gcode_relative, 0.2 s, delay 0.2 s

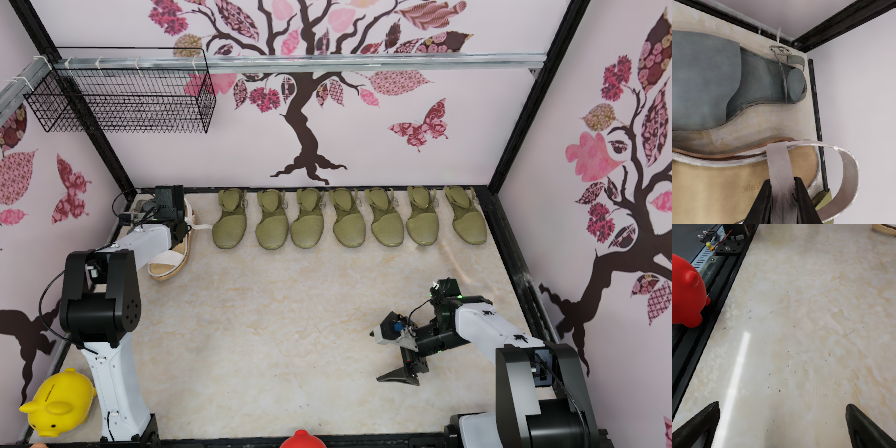R 179 -154 83, -7 84 -54, 100 7 -1, 94. L 562 385 91, 66 45 -60, 71 -12 69, 17. Camera -124 -50 884, 64 -2 -77, -3 -100 1

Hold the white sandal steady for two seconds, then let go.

T1 G91 G1 X0.0 Y0.0 Z0.0 A0.0 B0.0 C0.0 S95.2
T2 G91 G1 X-27.8 Y1.1 Z-0.6 A-0.1 B0.0 C-1.9 S0.0
